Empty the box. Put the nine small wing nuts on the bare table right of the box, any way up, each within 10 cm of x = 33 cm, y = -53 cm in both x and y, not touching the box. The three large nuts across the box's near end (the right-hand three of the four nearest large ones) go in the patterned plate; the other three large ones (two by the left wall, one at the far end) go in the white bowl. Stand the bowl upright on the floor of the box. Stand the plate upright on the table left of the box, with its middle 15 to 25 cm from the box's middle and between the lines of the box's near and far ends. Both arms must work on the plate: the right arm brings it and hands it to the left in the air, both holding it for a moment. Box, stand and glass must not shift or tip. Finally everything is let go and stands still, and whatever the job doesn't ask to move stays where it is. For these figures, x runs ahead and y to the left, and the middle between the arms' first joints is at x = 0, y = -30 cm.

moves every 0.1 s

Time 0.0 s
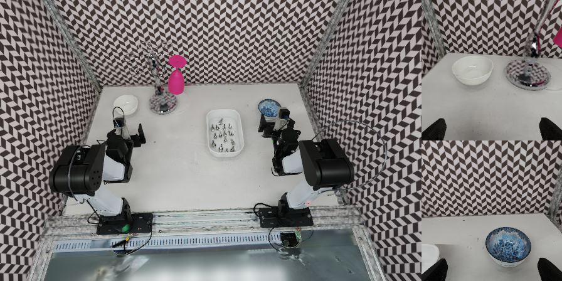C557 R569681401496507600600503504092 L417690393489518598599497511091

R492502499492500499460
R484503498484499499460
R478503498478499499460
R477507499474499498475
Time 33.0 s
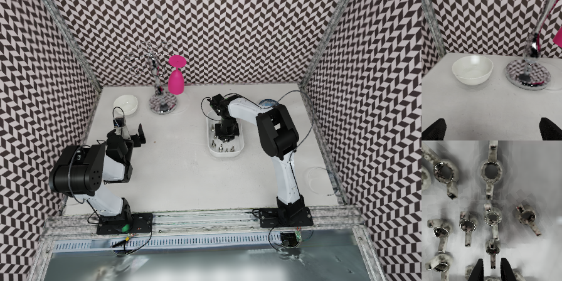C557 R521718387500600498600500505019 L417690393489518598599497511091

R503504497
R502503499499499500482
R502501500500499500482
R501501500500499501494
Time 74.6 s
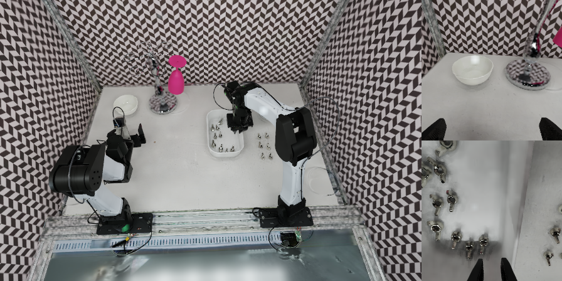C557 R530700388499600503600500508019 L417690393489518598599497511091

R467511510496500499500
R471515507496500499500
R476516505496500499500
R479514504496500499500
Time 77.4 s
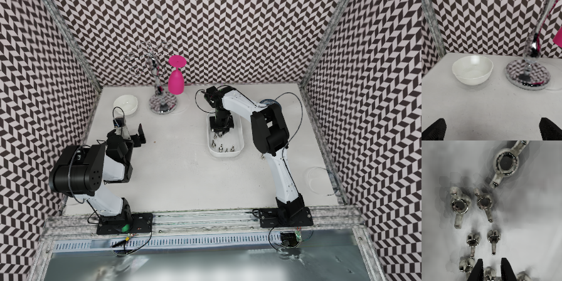C557 R515714394500600498599500510019 L417690393489518598599497511091

R503514497
R502514497
R502513498
R502511498
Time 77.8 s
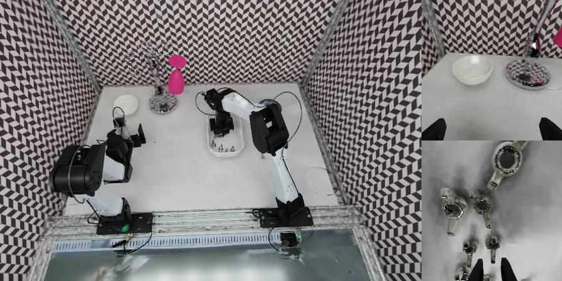C557 R515717393500600498599500510019 L417690393489518598599497511091

R502509498
R502507498
R502505498
R502505498
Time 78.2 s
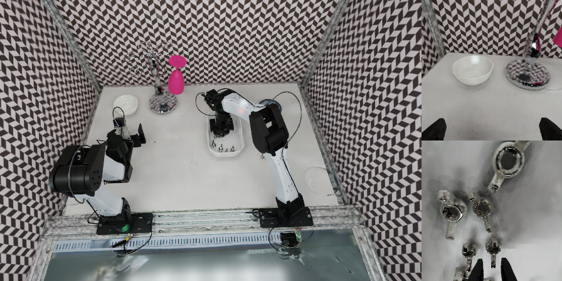C557 R515718393500600498599500510019 L417690393489518598599497511091

R502505498
R502504498
R501503499499501500481
R501501499499501500481
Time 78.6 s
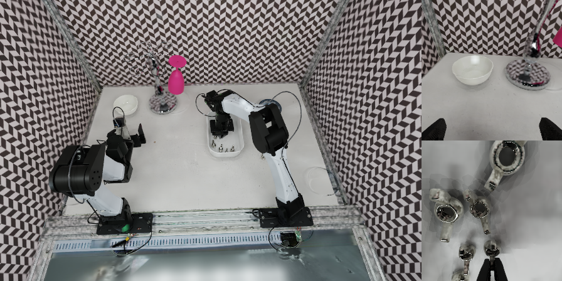C557 R515719393501600497599500510006 L417690393489518598599497511091

R501501500500501500494
R501500500
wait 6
R508484499
R515468499
R523448498
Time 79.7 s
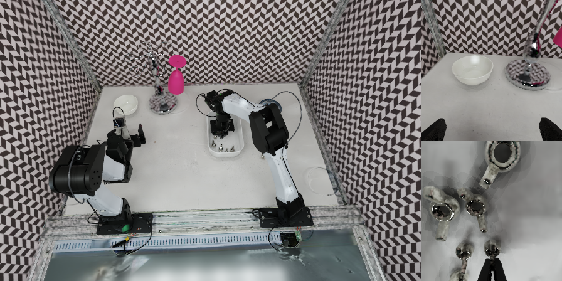C557 R516719393501600497600499509005 L417690393489518598599497511091

R529427499
R521432502
R530436501503498502496
R542446494
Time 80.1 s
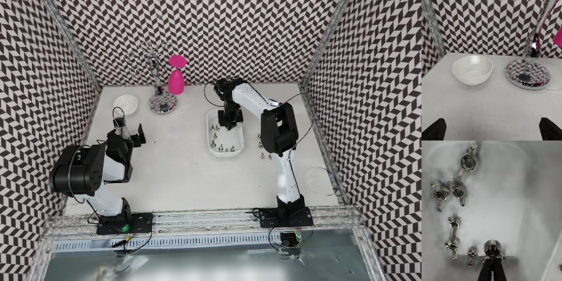C557 R525703394501600497600499507005 L417690393489518598599497511091

R550460492499498500496
R553469494
R550478492
R532484493501496501496
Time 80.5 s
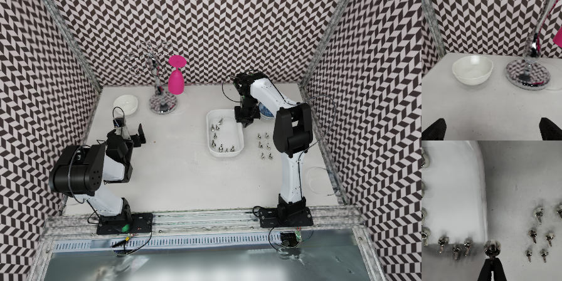C557 R540698394501600495600499504005 L417690393489518598599497511091

R526495496502495501496
R525504499504495501496
R526509501504496502496
R518515506506497502496
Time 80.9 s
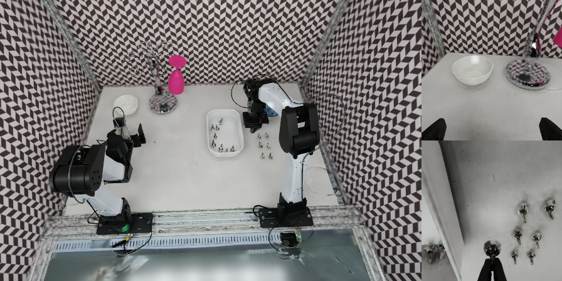C557 R550703390503599490600498505005 L417690393489518598599497511091

R509516511508497502496
R500516511508497502496
R496512512508497502496
R496505513507497502496
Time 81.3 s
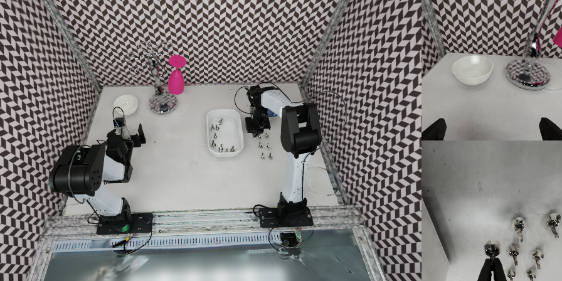C557 R553712391502600492600498504005 L417690393489518598599497511091

R496504511506497502496
R497505509505497502496
R497507506503498501496
R497506505502498501496
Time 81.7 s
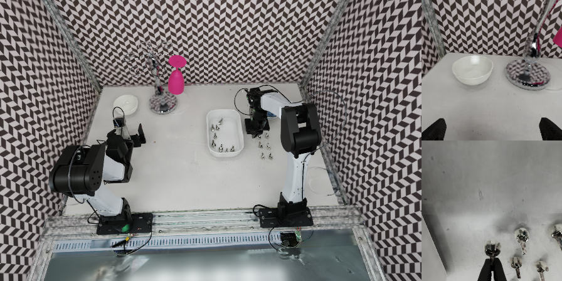C557 R553715392501600495600499504005 L417690393489518598599497511091

R497506506502498501496
R498507504
R498507504
R498506504
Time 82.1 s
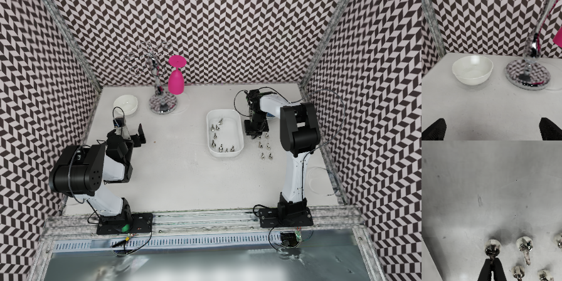C557 R553718392501600496600499504005 L417690393489518598599497511091

R498503504
R498500504
R498498503
R498498503
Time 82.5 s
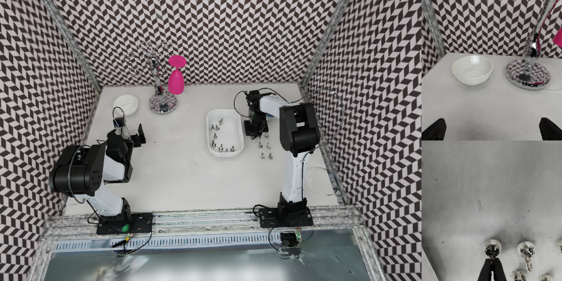C557 R553719392501600496600499504005 L417690393489518598599497511091

R498498503
R498498502
R498497502501498501514
R498497502501498501509
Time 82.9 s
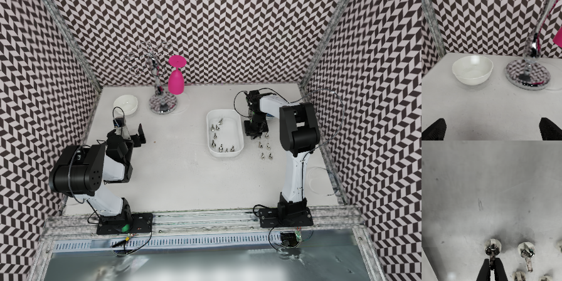C557 R553719392501600496600499506011 L417690393489518598599497511091

R498498502501499501506
R498498502
R498498502
R499498502
R499498502
R499498502
R499498502
R499498502
R499498502
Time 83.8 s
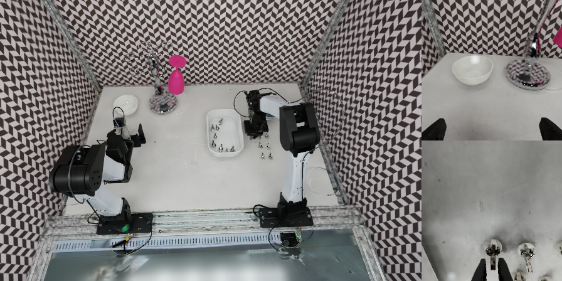C557 R553719393501600497600499506014 L417690393489518598599497511091

R500498501
hold
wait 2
R500482500501498500500
R500464500501496500500
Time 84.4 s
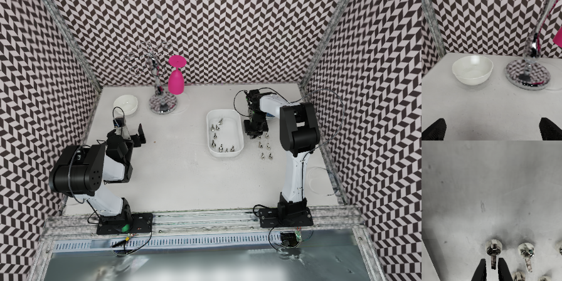C557 R553718393501600497600500507014 L417690393489518598599497511091

R498445500502492500500
R497432498502489500500
R484445496501488500500
R472464495499487500500
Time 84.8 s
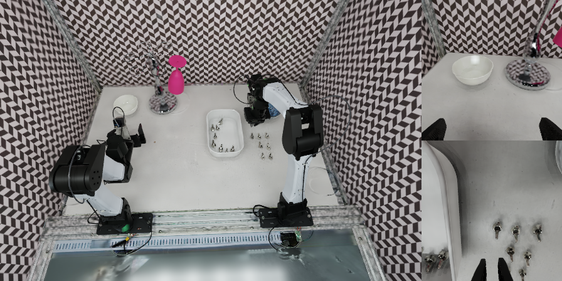C557 R549699398499600505599501516014 L417690393489518598599497511091

R468483492496488499500
R465495495496489499506
R465505499496491498506
R465510501496492498500
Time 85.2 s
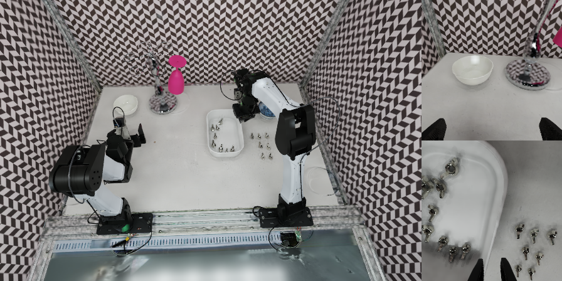C557 R536695399497600506596501528019 L417690393489518598599497511091

R463512503497492498500
R463511505498492498500
R465511506498493498500
R471521505498493498500
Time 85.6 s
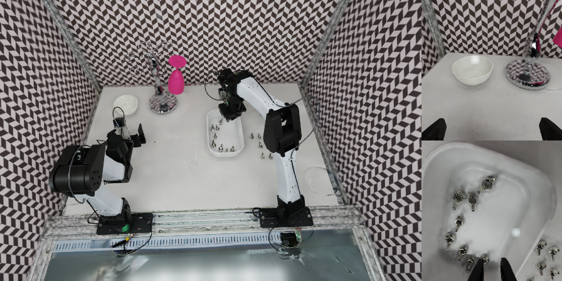C557 R522696402496600507592501538019 L417690393489518598599497511091

R479530503498494498500
R486534502498494498500
R489531504499495499500
R491529504500495499500
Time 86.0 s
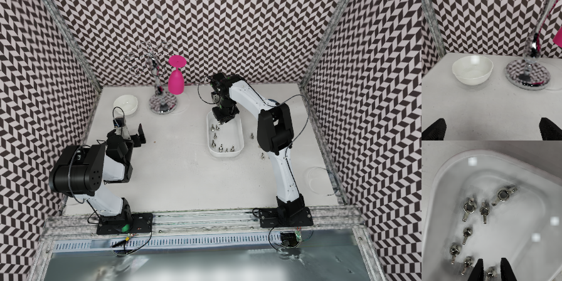C557 R517702402496600506590501543019 L417690393489518598599497511091

R493528502499496498500
R495526501499497498500
R496524500498498498500
R497523499498498498500
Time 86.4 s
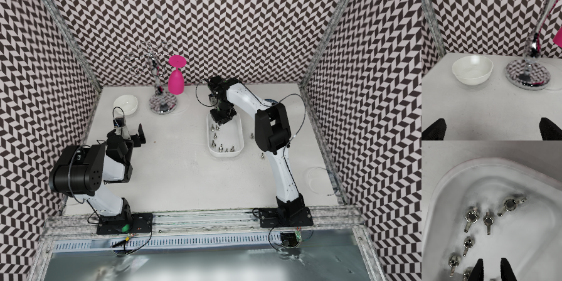C557 R515707403495600507589501545019 L417690393489518598599497511091

R498522499498498498500
R498522499498498498500
R498522498498498498500
R499520497498498498500
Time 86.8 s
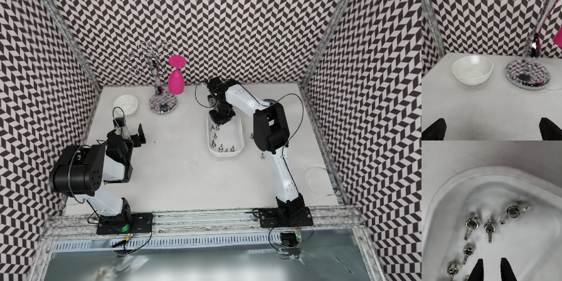C557 R514709404495600508589501546019 L417690393489518598599497511091

R500517496498499498500
R501515496498499498500
R501514495497499498500
R502514495497499498500
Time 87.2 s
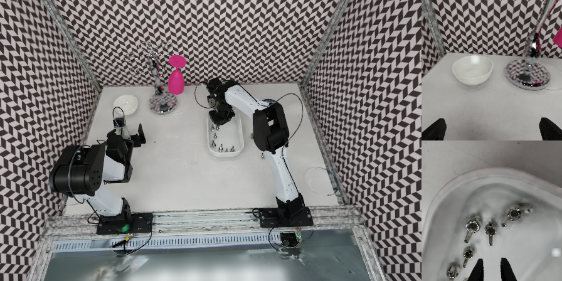C557 R514710405495600508588501547019 L417690393489518598599497511091

R502514495497499498500
R502513495498499498500
R501509497
R500503499
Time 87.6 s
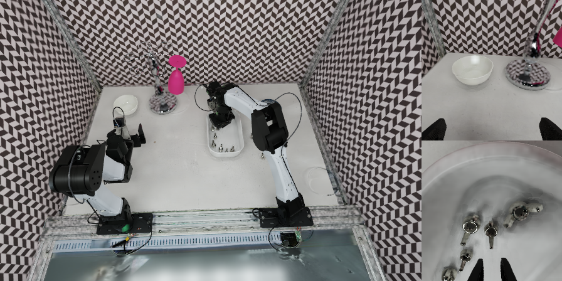C557 R514713403496600505588501547019 L417690393489518598599497511091

hold
R501499502
R501499501
hold
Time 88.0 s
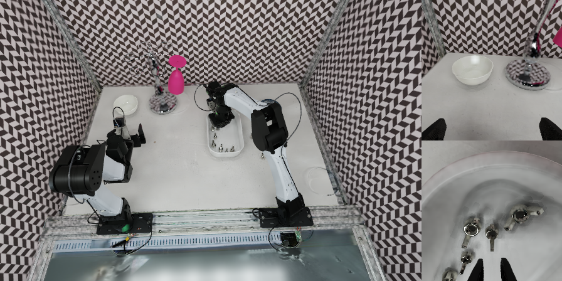C557 R514713403496600506588500548019 L417690393489518598599497511091

hold
R501503500
R500507501
R500510501
R500510501
R500512501
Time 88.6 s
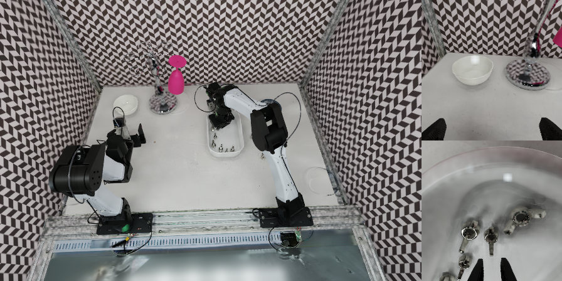C557 R514715403496600507588500548019 L417690393489518598599497511091

R500512500
R500512501
R500510501
R500507501
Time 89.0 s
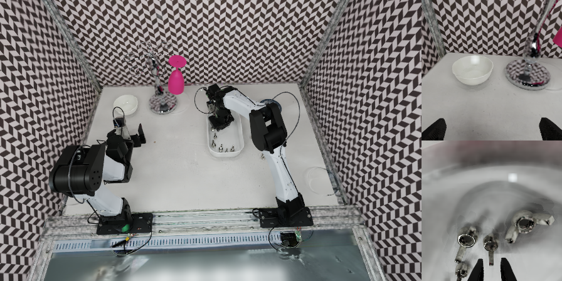C557 R514718404496600506588500548019 L417690393489518598599497511091

R500504500
R500503499
R501503499
R501502499
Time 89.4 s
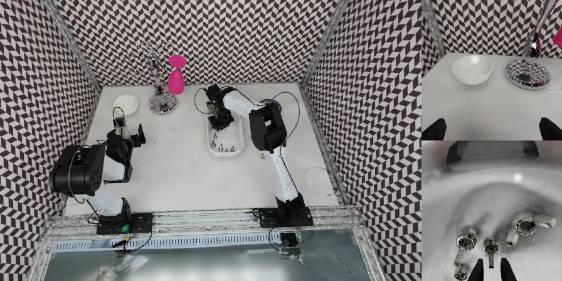C557 R514719404496600507588500548019 L417690393489518598599497511091

hold
R500501500499501500481
R500501500499501500481
R500501500499501500494
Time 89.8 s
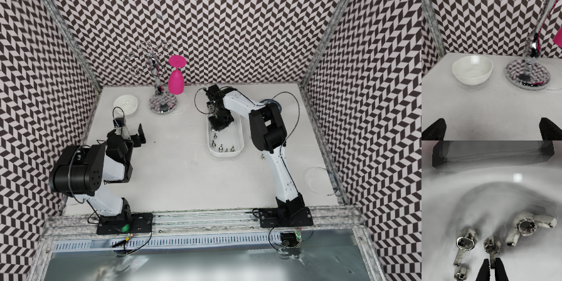C557 R514719404496600506588500548007 L417690393489518598599497511091

R500500501500501500494
R500500501500500500494
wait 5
R506485495500501500494
R513469490500502500494
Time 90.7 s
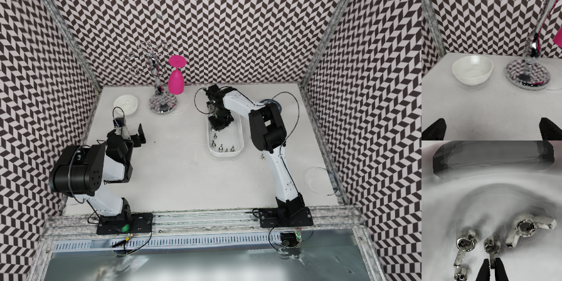C557 R514719404496600506588500548007 L417690393489518598599497511091

R522450484500504500494
R529430477500506500494
R523435484502506501494
R530437480503507501494
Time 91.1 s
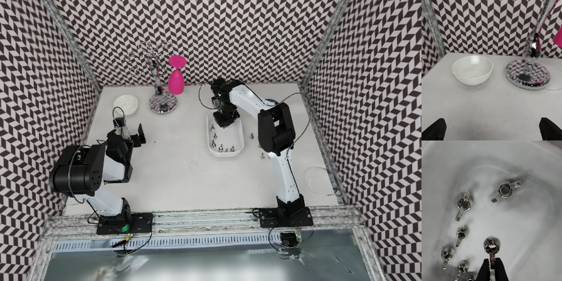C557 R519705400497600506590500545007 L417690393489518598599497511091

R537445472501507500494
R544457465500507500494
R545463466501507500494
R542470468502506501494
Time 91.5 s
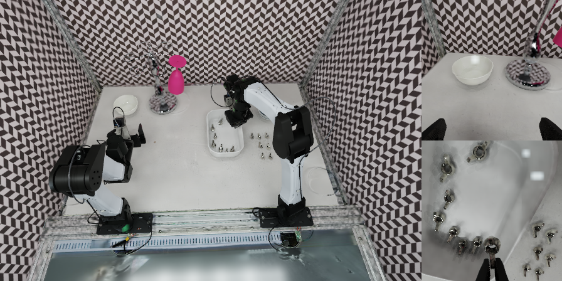C557 R532695391498600505592500538007 L417690393489518598599497511091

R528478478502503501494
R528486479502503501494
R530490477503502501494
R536493472503503501494
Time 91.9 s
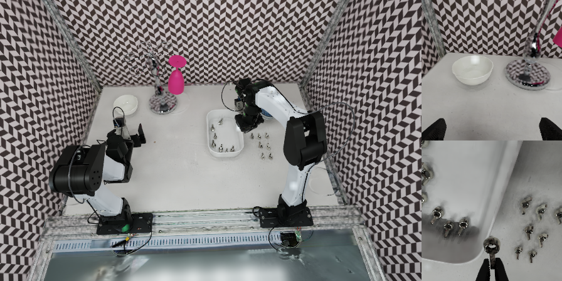C557 R540695385499600503594500534007 L417690393489518598599497511091

R527488482505502502494
R520498489506502502494
R518512491506502502494
R521524488505502502494
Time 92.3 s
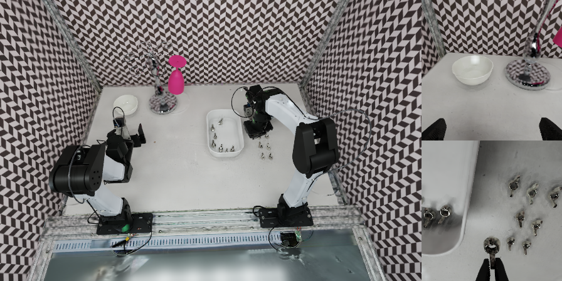C557 R550699378500600501595499530007 L417690393489518598599497511091

R516527495505503502494
R506523506508503503494
R499520512509502503494
R498519512508502502494
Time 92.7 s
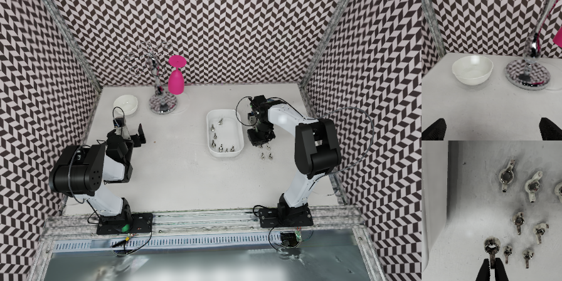C557 R554709376500600503596499527007 L417690393489518598599497511091

R498514509506502502494
R499512507504502502494
R499509506504502502494
R499509504503502502494
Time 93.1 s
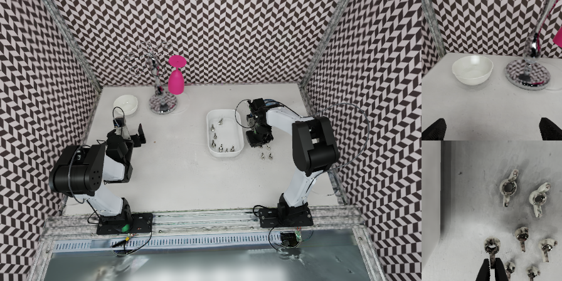C557 R553714378499600505596499527007 L417690393489518598599497511091

R500509502503502501494
R500508501502502501494
R500507502502502501494
R500506502502502501494
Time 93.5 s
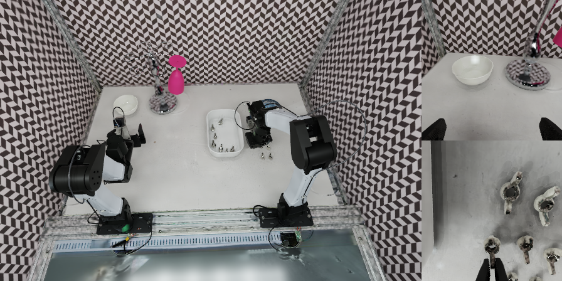C557 R553717379499600506597499526007 L417690393489518598599497511091

R500506501502502501494
R500503500502502501494
hold
R500498499
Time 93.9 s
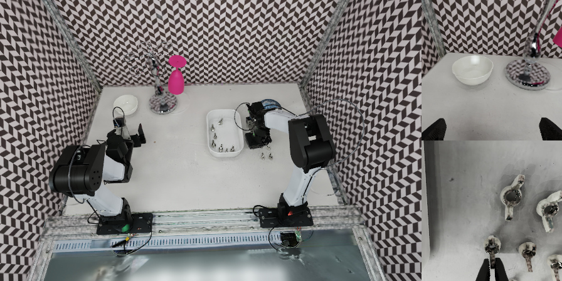C557 R553719379499600506597499525007 L417690393489518598599497511091

R500498499
R501498498
R500497499
R500496500502500501514
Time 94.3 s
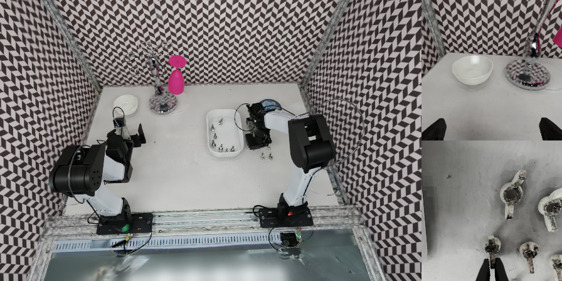C557 R553719379499600506597499525008 L417690393489518598599497511091

R500495501502500501508
R500495501502500501505
R500495502
R500497502
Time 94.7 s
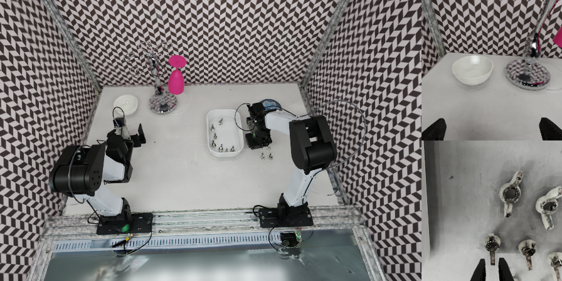C557 R553718379499600507597499525015 L417690393489518598599497511091

hold
hold
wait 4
R500489499 L494500506495497495500
R500479497 L489500512489493490500
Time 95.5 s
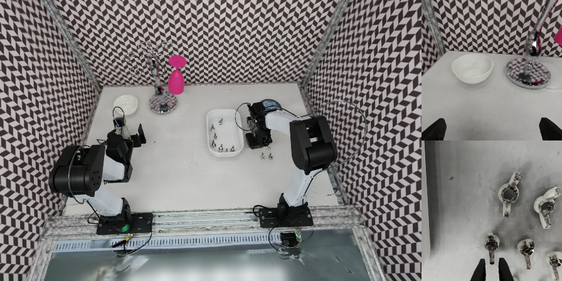C557 R554718379499600508597499524015 L417690393489521597599495512091

R500465497500501501500 L485499517485490485500
R499456498501503502500 L481502517482488483500
R495453499501504502500 L478514513477487481500
R491455496500504502500 L478521510474487481500
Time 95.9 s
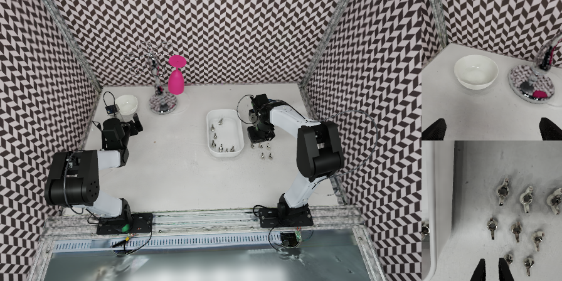C557 R553705380497599512598501522015 L412685401485533593596482522091

R481463498498504501500 L479520508474487480500
R473470501498504501500 L480518508475487480500
R464480505498504502505 L481520507474487480500
R462491508497505501505 L482523506473488480500
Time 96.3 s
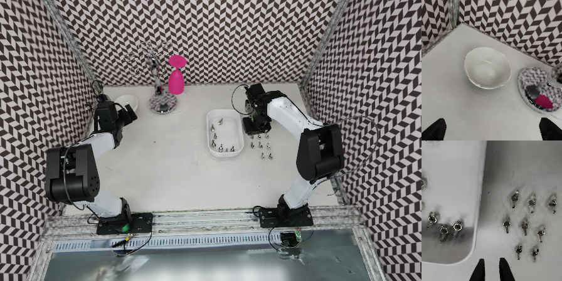C557 R544693383494599515598503520018 L405685408481552583587470538091

R461503510496506501500 L484523505474488480500
R460508512497506500500 L484520504475488480500
R460510514498506501500 L485519504475488479500
R461511516500506501500 L485517503475488479500
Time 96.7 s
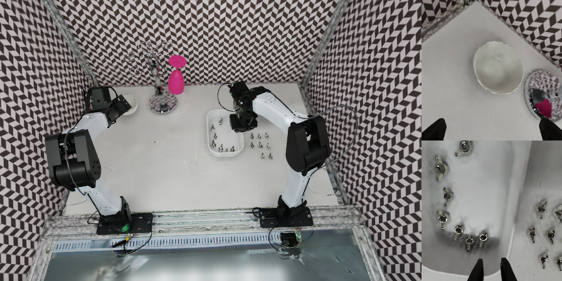C557 R533694386493599513598505517019 L400686413483568572578464552091

R463515518501506501500 L486517503475488479500
R463520519501506501500 L488518501474488479500
R465524522502506501500 L489521500474488479500
R468526523503506500500 L491522497475489480500
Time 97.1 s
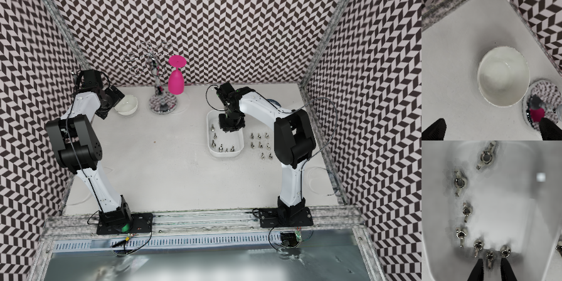C557 R521701390491599513599507512019 L393687421491583556562461568091

R476520518503505500500 L495521491479491484500
R480518516503504500500 L499522488480492485500
R483515515503503500500 L501521488482493486500
R483515515503502500500 L499519493484493487500
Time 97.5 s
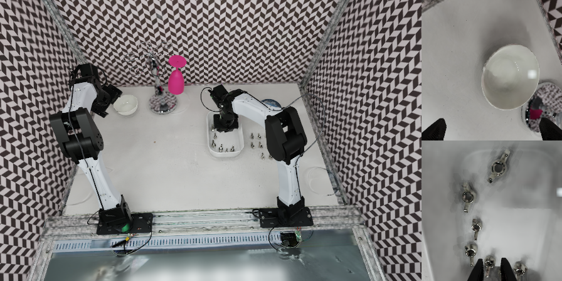C557 R516706393491599514599508508019 L392691423498590544552463577091

R484516512503502500500 L498518492485493488500
R486515510 L500517490486494489500
R487513509 L501516489487494490500
R488512509 L502516489487494491500
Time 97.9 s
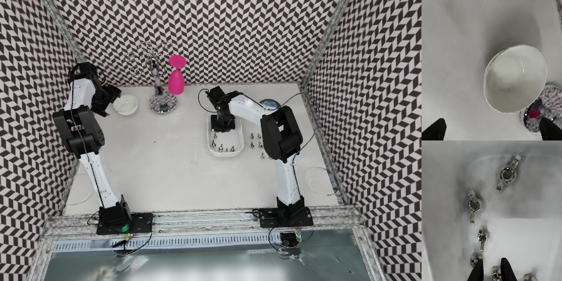C557 R513709395490598515599509507019 L391694424504593536545466582091

R489512509 L502517490487494491500
R489512509 L501517491488494491500
R490511508 L501516489488495492500
R491509506 L500513488490496493500
